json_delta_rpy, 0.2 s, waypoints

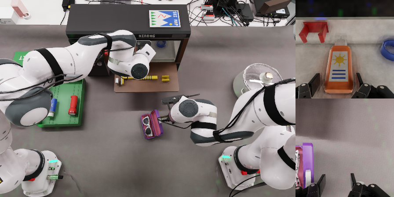R 220 -167 93, 17 3 -98, 17 -98 0, 52. L 589 7 205, 76 0 -65, 1 -100 1, 71. Camera -57 0 1049, 39 -4 -92, -3 -100 3

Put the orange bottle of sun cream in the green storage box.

{"right": {"position": {"x": 1.3, "y": 3.9, "z": -1.1}, "rotation": {"roll": -0.2, "pitch": 0.0, "yaw": 0.3}, "grip": 0.58}, "left": {"position": {"x": 1.2, "y": -3.0, "z": 0.9}, "rotation": {"roll": 0.1, "pitch": -0.4, "yaw": -0.1}}}
